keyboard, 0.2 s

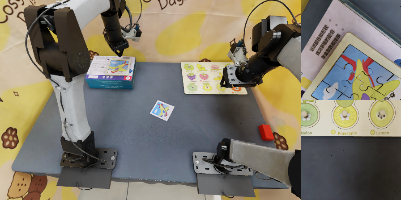R 285 400 327, 0 94 33, 100 0 1, 46. L -146 416 521, -1 99 10, 54 9 -84, 0. Camera 558, -1 84 54, 100 1 0

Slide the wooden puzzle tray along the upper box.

L> a2 w11 k1 e8
